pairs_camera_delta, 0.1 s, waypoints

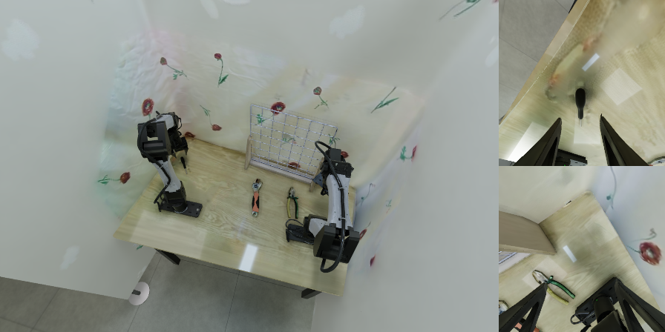R 345 107 939, 30 40 87, 58 64 -50, 91. L -375 -63 1186, 0 60 80, 92 -32 24, 50. Camera 989, 0 -58 -81

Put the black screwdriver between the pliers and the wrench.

R: position x=-2 y=-9 z=-6 rotation rx=+1.6 ry=-1.7 rz=-0.6 grip=+1 | L: position x=-1 y=-1 z=+0 rotation rx=+0.0 ry=-0.1 rz=-0.3 grip=+1
